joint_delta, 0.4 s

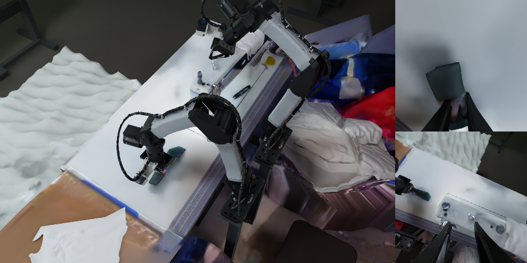R joints -8 76 101 -81 -11 -29, 290 -140 335, 56 12 -82, 38 -92 13, 42. L joints 13 107 66 -49 0 -76, 313 203 15, 0 0 -100, 100 -3 0, 25. Camera -152 687 1097, 32 -52 -79, -85 -52 0

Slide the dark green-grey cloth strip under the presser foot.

R500500500500500500499 L426482476505498424475
